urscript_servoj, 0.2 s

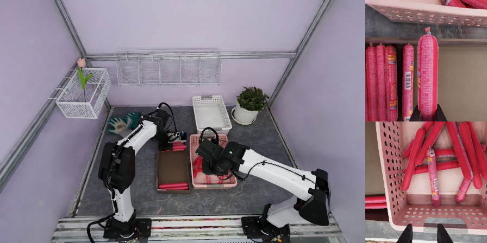R joints 57 87 78 -68 11 58, 199 -62 158, 28 9 -96, -5 -99 -11, 28. L joints -20 109 87 -58 18 65, 351 118 91, 4 -35 -93, -100 -7 -2, 15. Camera -113 67 870, 64 -1 -77, -2 -100 0
servoj([0.9863, 1.5176, 1.3561, -1.1787, 0.1854, 1.0099]) # right
rq_move(178) # right
servoj([-0.3516, 1.8995, 1.5143, -1.0165, 0.3174, 1.1353]) # left
rq_move(213) # left

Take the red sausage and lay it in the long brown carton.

servoj([0.9899, 1.5301, 1.3520, -1.2169, 0.2144, 1.0171]) # right
rq_move(179) # right
servoj([-0.3512, 1.8969, 1.5069, -1.0532, 0.3065, 1.1497]) # left
rq_move(229) # left
